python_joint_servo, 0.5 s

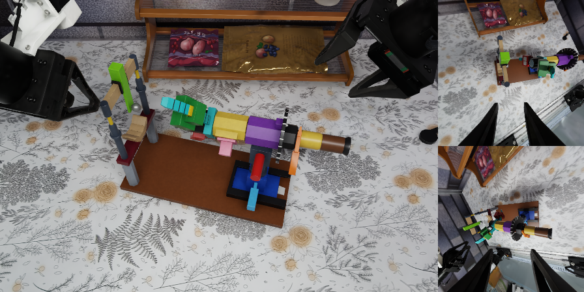R joints 15 88 104 -82 -23 46, 299 -158 294, 26 46 -85, -38 -76 -53, 60. L joints -17 74 84 -68 15 -1, 277 173 268, 40 -39 -83, -40 -89 23, 43. Camera -30 4 590, 59 -2 -81, -2 -100 1
right.servo_j([0.260, 1.540, 1.816, -1.426, -0.394, 0.805])
right.gripper.move(0.060)
left.servo_j([-0.301, 1.299, 1.466, -1.194, 0.266, -0.021])
left.gripper.move(0.043)

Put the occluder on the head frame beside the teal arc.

right.servo_j([0.205, 1.651, 1.796, -1.317, -0.240, 0.885])
